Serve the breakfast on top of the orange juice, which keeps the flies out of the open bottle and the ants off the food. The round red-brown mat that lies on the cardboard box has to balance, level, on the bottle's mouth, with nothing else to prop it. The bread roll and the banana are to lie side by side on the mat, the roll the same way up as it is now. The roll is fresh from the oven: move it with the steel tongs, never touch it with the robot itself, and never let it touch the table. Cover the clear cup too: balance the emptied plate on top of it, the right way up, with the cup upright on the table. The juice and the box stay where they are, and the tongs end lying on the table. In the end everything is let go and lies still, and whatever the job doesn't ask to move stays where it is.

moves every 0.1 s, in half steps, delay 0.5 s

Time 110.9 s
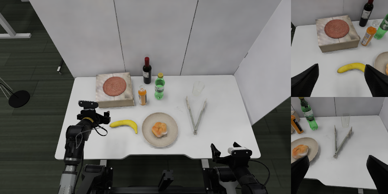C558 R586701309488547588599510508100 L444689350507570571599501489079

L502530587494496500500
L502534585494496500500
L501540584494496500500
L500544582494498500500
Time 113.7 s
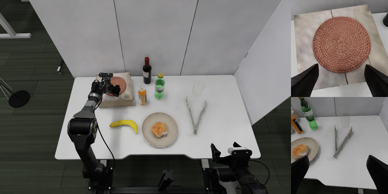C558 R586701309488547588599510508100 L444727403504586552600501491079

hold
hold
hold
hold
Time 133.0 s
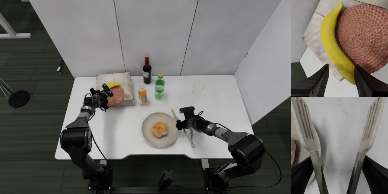C558 R554745352493592539598499520081 L432730391496577563557554438043

R458486454498482501500 L508490493519512513500
R457484455498482501500 L511490495519516515500
R451484450497478499500 L512492492520518517500
R440482441497474499500 L515494489522520518500
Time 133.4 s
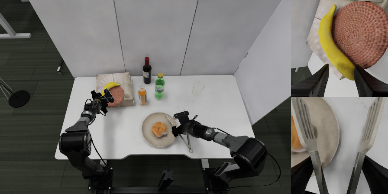C558 R546744343489593536595499532081 L432731388495571570546564438043

R454482460500482500500 L515492493517516514500
R473484481503490501500 L518494492521518519500
R488488495 L526498488526524523500
R494488502 L531504480532528528500
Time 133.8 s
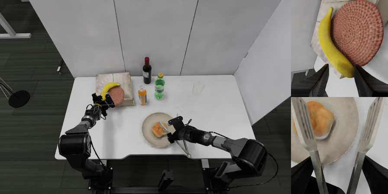C558 R539744334486594532590499543081 L433732386496564576537572441043

R495488504 L531508480531526526500
R495488504 L527506485523520520500
R494490502 L522508491517516514500
R496492501 L521510493512514511500
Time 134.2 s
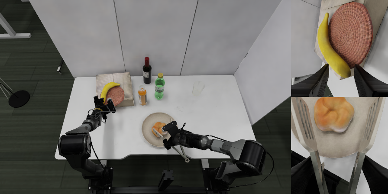C558 R534743329484594531587499550081 L435733384498556583523581446043

R498494501 L521514493511512507500
L520514496509512508500
L520512496508510506500
L519512494508510506500
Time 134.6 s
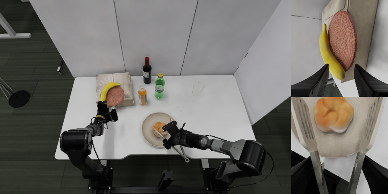C558 R533742329484594531587499550081 L438734381501544590507589456043

L519512494508510506500
L515508495506508505500
L514502498504506501500
L512500498
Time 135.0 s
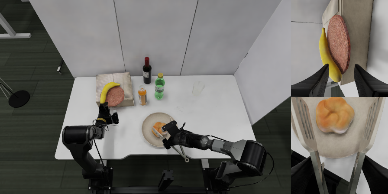C558 R533741329483593531586499550081 L439737380503540592501592460043

L510502499
L510502499
L510502499
L508500500
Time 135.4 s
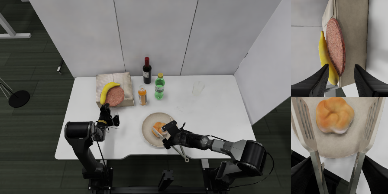C558 R533741329483593531586499550081 L440738379504537593498593463043

L506500498
hold
hold
hold
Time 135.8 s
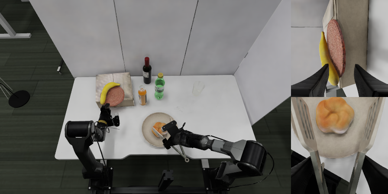C558 R533741329483593531586499550081 L441739379505537593497593464043

hold
R490530503490498495500
R483558505482496491500
R484554503485496492500
